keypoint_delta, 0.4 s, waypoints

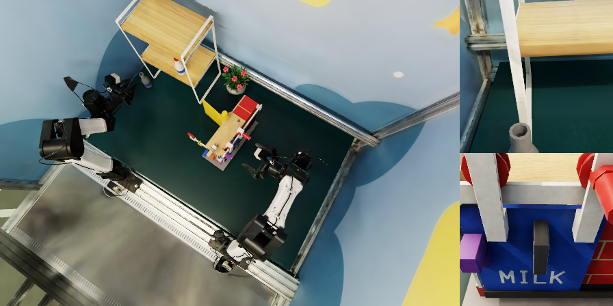R 95 832 167, -76 34 55, 58 -1 81, 91. L -442 870 510, 54 13 83, 84 2 -55, 35. Camera 1007, 1 98 21, 100 -1 0

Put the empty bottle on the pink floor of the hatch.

R500500500497500496503500504 L486524495501513496493515500
